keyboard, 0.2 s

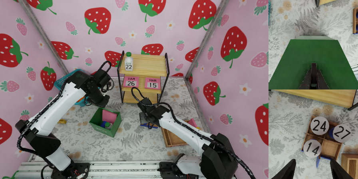R 80 680 323, -6 91 42, 99 0 14, 61. L -180 553 339, 5 99 16, 93 1 -36, 9. Camera 791, 0 77 63, 100 0 0

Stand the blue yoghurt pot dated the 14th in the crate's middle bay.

L> x6
